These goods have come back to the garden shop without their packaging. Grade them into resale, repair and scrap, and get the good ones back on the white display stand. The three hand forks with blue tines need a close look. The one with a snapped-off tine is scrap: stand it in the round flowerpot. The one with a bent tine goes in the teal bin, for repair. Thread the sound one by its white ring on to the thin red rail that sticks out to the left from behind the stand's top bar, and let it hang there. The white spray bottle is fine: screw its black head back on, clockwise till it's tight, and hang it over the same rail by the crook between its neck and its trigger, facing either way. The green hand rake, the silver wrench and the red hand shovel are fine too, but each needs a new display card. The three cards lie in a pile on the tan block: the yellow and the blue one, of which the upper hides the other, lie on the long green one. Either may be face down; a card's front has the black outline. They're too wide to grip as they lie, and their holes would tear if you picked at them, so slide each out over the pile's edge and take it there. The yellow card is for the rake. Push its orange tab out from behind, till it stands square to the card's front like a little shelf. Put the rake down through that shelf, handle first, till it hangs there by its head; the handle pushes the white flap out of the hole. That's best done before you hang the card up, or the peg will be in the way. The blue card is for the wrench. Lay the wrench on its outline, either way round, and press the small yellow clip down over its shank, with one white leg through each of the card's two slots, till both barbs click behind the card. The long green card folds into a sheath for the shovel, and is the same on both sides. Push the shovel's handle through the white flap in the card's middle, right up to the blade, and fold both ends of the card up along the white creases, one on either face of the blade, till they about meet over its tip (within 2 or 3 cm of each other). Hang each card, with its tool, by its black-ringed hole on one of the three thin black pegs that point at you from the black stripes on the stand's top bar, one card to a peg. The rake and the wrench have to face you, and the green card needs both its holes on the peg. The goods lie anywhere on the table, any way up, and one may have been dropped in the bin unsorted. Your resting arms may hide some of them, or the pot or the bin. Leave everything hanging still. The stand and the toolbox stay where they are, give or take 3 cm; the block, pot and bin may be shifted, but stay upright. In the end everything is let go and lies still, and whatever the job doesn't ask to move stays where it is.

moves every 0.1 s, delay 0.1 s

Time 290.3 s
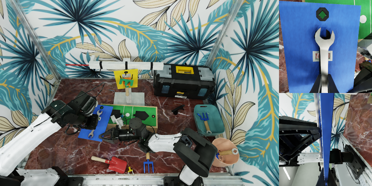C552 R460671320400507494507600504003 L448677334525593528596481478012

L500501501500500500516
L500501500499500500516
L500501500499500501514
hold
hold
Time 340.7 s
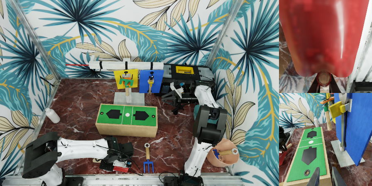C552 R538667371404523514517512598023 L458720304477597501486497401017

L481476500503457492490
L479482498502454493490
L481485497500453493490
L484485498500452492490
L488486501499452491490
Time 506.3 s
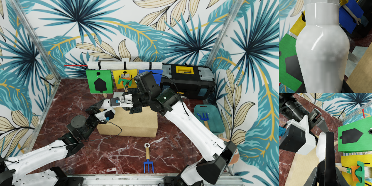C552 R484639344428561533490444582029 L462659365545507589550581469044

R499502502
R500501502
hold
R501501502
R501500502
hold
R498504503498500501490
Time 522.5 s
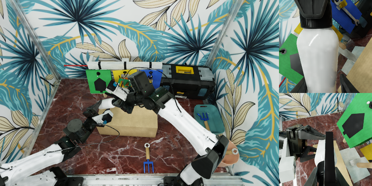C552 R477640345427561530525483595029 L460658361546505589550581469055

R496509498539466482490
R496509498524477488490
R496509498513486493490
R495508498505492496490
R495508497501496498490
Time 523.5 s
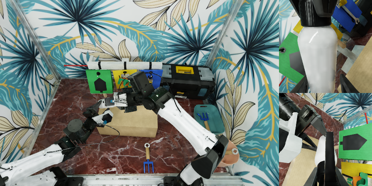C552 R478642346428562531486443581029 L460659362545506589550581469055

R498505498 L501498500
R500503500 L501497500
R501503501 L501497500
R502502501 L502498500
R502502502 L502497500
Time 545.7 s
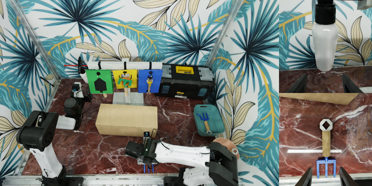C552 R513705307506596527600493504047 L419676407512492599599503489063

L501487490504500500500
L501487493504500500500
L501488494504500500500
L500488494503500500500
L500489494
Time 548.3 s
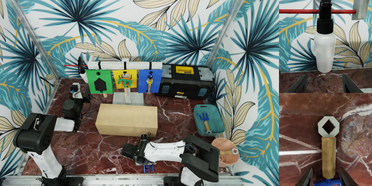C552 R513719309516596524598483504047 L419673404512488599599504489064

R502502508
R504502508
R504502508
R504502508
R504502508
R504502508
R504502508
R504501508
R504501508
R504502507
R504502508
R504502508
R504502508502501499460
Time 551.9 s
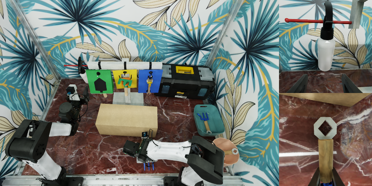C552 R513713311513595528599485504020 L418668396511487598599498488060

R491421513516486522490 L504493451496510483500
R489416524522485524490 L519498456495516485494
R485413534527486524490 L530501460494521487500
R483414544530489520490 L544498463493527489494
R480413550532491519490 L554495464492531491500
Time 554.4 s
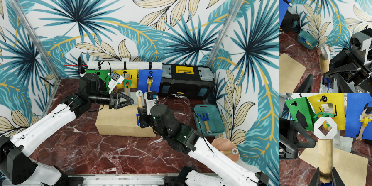C552 R504642338452542577588523542020 L500640345599516497508435424044

L503504502497502500500
L501503501
hold
hold
hold
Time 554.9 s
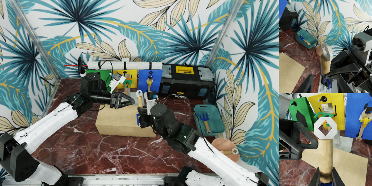C552 R504642339452542577588523542020 L501641346599516494506433426044

hold
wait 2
L506497504502501498500
L511495506503503497500
L514494507504503496500
L515496504503503497500
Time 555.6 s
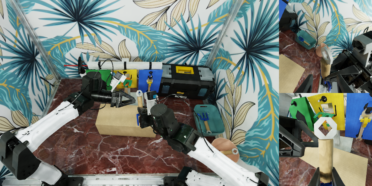C552 R504642339452542577588523542020 L503640347599514493505433426044

L514496500503502497500
L513495497503502498500
L513496496503502498500
L513497498
L513499499
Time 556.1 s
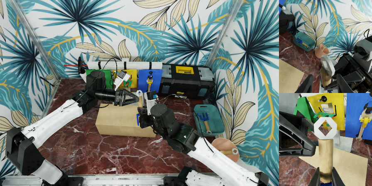C552 R504642339452542577588523542020 L506640348599513491502434425044

L512500500
L509500501
L506499502
L504498502
L504498501
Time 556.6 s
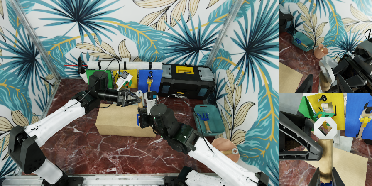C552 R504642339453542577588522542020 L509640347599512490500434425044

L504499501
L504499501
L502500501
hold
hold
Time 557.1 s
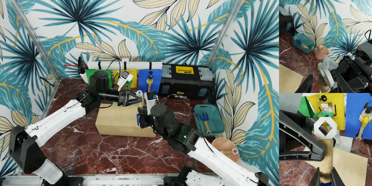C552 R504642339453542577588522542020 L510640348599512491501435424044

L500500500499500500460
L500500499499500500460
L500500500499500500477
L500501500500500500480
L500501500500500500480
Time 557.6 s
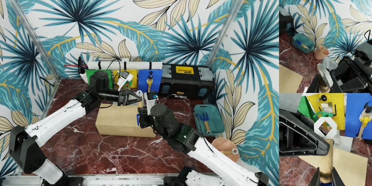C552 R504642338453542577588522542020 L510639348599512491500435424020

L500501500500500500480
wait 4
R500500500500500500525
R500500500500500500525
R500500500500500500521
hold
hold
hold
R505495490
R511490481
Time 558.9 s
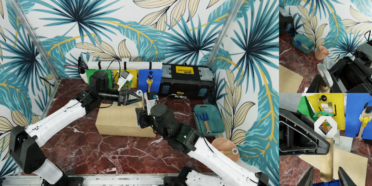C552 R504642338453542577588523542044 L510639348599512491501436423020

R516488476
R516487476
R512491485
R507494493
R504496498
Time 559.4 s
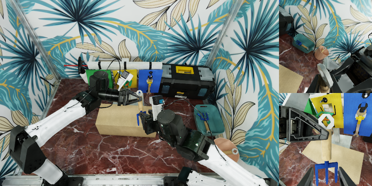C552 R509639331451542577587523543044 L510639348599512491501436424020

R502496499
R501494499
R500494500
R499496501
hold
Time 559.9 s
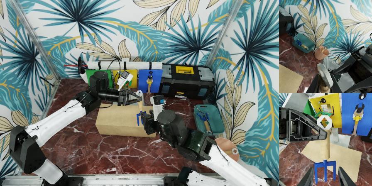C552 R510638330453542577588523541044 L510639348599512491501435424020

hold
hold
hold
hold
hold
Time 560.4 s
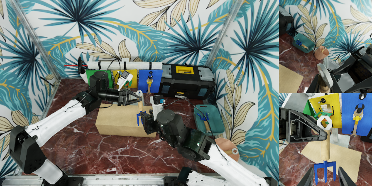C552 R509638331453543577588522541044 L510640348599512491501435424020

L492491503503499498490
L484482506507499497490
L469465508514498493490
L455448511521498490490
L443431506529497488490
L438420499536498487490
L436415492541497489490
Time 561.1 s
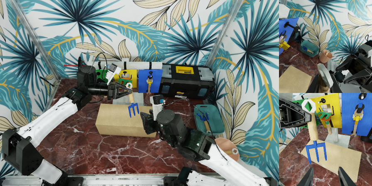C552 R509638331453543577588522541044 L497631356600507498502446416020

L435416489544496491490
L437424489544494494490
L439432491544492497490
L444443497539490501490
L449451502536488503490
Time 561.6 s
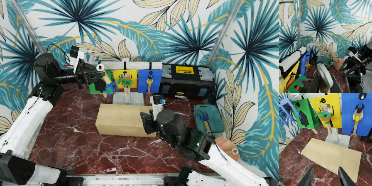C552 R509638331453543577588522541044 L471605360599496510510489401020

L452460509530486504490
L453468517526484505490
L450477531521481505490
L446484542517479505490
L441495550512478505490
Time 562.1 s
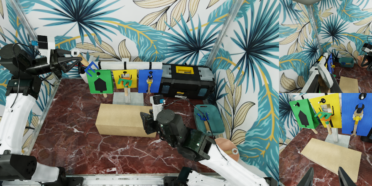C552 R509638331453543577588522541044 L450592370596495529529523407020

L437501554508477505490
L434507552505476504490
L433512551502476504490
L432519547499477503490
L431523545497477503490
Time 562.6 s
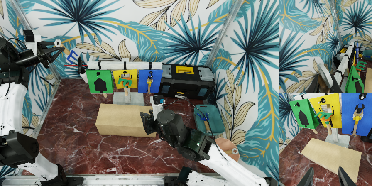C552 R509638331453543577588522541044 L423596392585498553551532420020

L433531540495479501490
L434536537493480501490
L441540532491482499490
L446543529490483498490
L457545525489485496490
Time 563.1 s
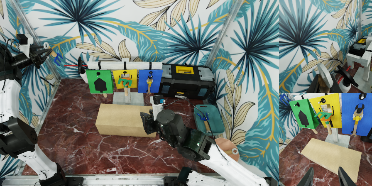C552 R509638331453543577588522541044 L397612408570504571568524431020

L464548522488487495490
L474555521486489493490
L480559519486490491490
L491562516485491489490
L500561514485491488490
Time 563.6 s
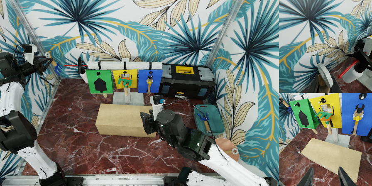C552 R509638331453543577588522541044 L387635415561513578578506438020

L507547512488493490490
L511535510492495492490
L513517508496496495490
L515507505499496497490
L516498504501496499490
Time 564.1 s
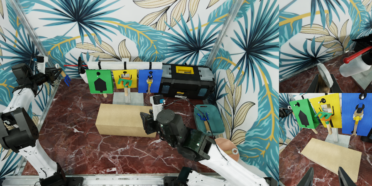C552 R509638331453543577588522541044 L392655417559519578581487442020

L518492503502497500490
L511485501503497500490
L504480499504497501490
L500479498505497501490
L498479497505497501490
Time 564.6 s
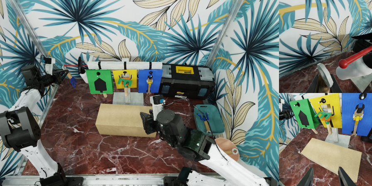C552 R509638331453542577588522541044 L398660419559520578580483443020

L498479497505497501490
L499479496504498501490
L499481497504498502490
L499487498503499501490
L499495500
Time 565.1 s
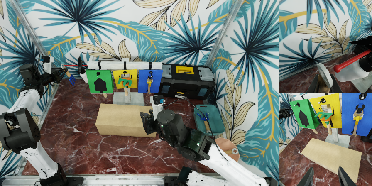C552 R509638331453542577588522541044 L398655418558518580582486444020

L499501501
L499503501
L499503501
L499502501
L499502501
L499502501
L499502501
L499502501
L499502501
L499502501
L500500498
L501497495
L501497495
L501498495
L501497495
L501497496
L501497495
L501497496
L501497496
L501497496
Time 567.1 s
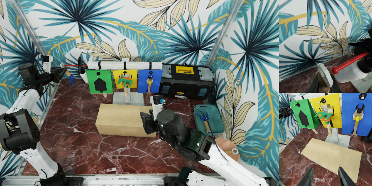C552 R509638331453542577588522541044 L398654418557517580582486444020

L500498497
L500500498
L500502499
L501503500
hold
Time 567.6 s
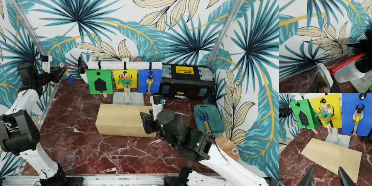C552 R509638331453542577588522541044 L397653417557517580582487445020

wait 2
L501499499
L501497498
L501498498
L501498499
L501497499
L501497499
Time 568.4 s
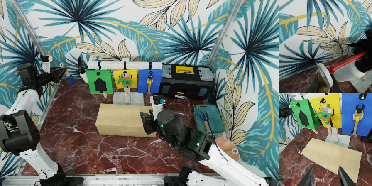C552 R509638331453542577588522541044 L398653417557518580582486445020

L501497499
L501497499
L501498499
hold
hold
hold
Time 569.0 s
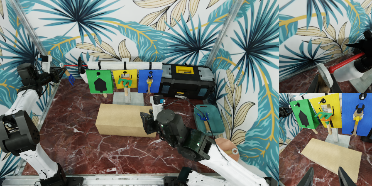C552 R509638331453542577588522541044 L398652416557517580582486444020

hold
L504500501
L508500501500502500490
L508500501
L510500501
L511500502500502500490
L512500502
L513500502500503500490
L512500502
L514500502500503500490
L514500502500503500490
L513500501500503500490
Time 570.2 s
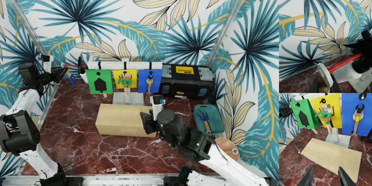C552 R509638331453542577588522541044 L400652416558517579581486444020

L513500501500503500490
L513500501500503500490
L513500501500503500490
L513500501500503500490
L512499501501503500490
L510498500501503500490
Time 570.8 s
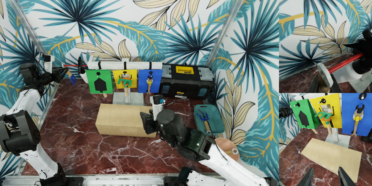C552 R509638331453542577588522541044 L402653417559518579581486443020

L500498500
L491498501
L489498501
L490499501
L493499501
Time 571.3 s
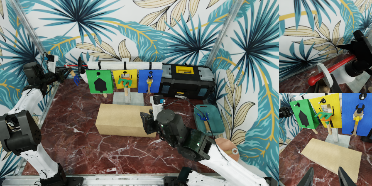C552 R509638331453542577588522541044 L406653416562518576579486440020

L495499501
L495499501
L496499501
L498499501
hold
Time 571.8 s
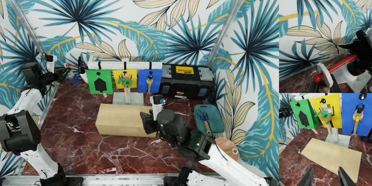C552 R509638331453542577588522541044 L404653416561518577579486441020

hold
hold
L506500500
L510501500
L510501500
L513502499
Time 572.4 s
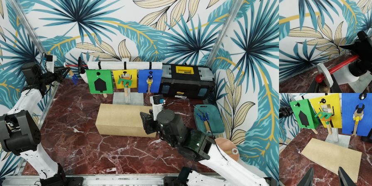C552 R509638331453542577588522541044 L403652417560517578580487442020

L515502499
L516503499
L518502499
L518502498
L517501498
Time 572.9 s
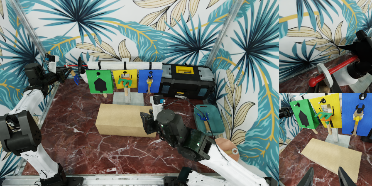C552 R509638331453542577588522541044 L406653417559517579581488442020

L513500498
L510500498
L508499498
L509499498
L508499498
L508499498
L507499499
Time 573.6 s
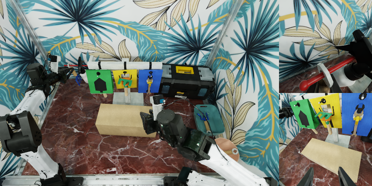C552 R509638331453542577588522541044 L408653417559517579581487442020

L505500499
L502502499
hold
hold
L500501500499501500518
L500501500499501500518
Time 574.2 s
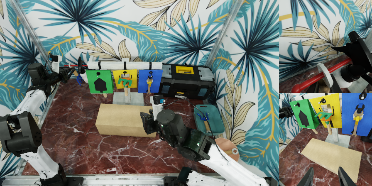C552 R509638331453542577588522541044 L410653417560517578580487441021

L500501500499501500516
L498501501
L498502502
L498502502
L498501502
L498501502
L498501502
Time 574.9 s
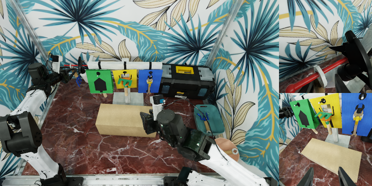C552 R509638331453542577588522541044 L411653416562517577579486440037

L499501502
L499501502
L499501502
L499501501
L499501501
L499501502
L499501501
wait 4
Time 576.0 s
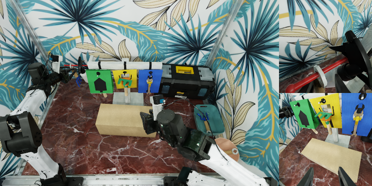C552 R509638331453542577588522541044 L411653416562518577579486440037

L494499494
L489498487
L483496478
L479495470
L483492464
L491490462
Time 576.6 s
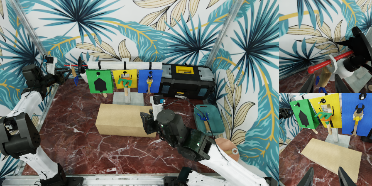C552 R509638331453542577588522541044 L403653413558518579581487443037

L500494471499504499500
L505500479498504498500
L508506486496504497500
L508507488496503497500
L507505489496503498500
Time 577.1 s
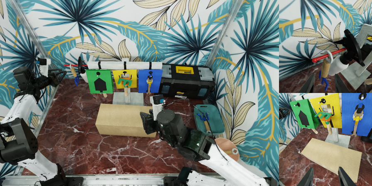C552 R509638331453542577588522541044 L400649407559516579581490442037

L507505489496503498500
L506503490497502498500
L505500492
L503499496
hold
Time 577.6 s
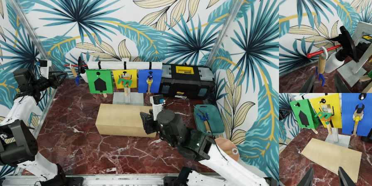C552 R509638331453542577588522541044 L402650404561517578580487441037

hold
hold
hold
hold
hold
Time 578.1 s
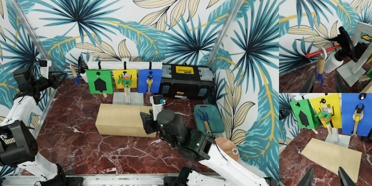C552 R509638331453542577588522541044 L402650404561517578579487441037

hold
hold
hold
hold
hold
